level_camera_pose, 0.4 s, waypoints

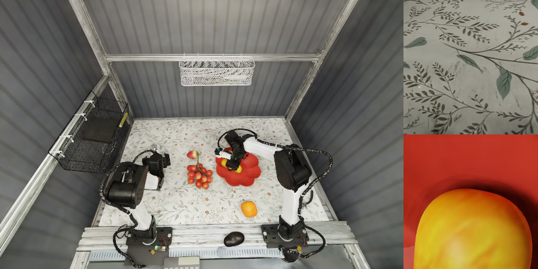R 166 845 469, -13 99 5, 41 1 91, 58. L -270 819 515, -30 41 86, 95 11 28, 96. Camera 876, 0 77 64, 100 0 0
R541711367487599505541501591058 L432705379470541586595511528096

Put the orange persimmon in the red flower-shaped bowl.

R544689360484599502527502596059
